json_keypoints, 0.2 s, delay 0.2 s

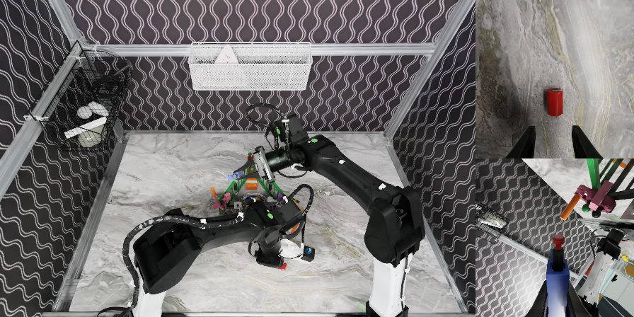R 337 59 255, -17 92 -36, -75 -36 -56, 16. L 175 -51 54, -6 -25 -97, -96 27 -1, 39. Camera -125 56 891, 63 1 -78, 0 -100 -1
{"right": {"points": [357.2, -51.6, 297.6, 350.3, 64.9, 264.6, 323.3, 52.1, 244.7]}, "left": {"points": [182.4, -20.8, 169.9, 146.3, -43.2, 53.8, 203.3, -59.0, 54.3]}}

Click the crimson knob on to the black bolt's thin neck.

{"right": {"points": [357.2, -51.6, 297.4, 344.5, 62.2, 260.3, 328.9, 54.8, 248.7]}, "left": {"points": [179.2, -28.9, 133.2, 142.5, -51.6, 17.3, 200.2, -66.7, 17.4]}}
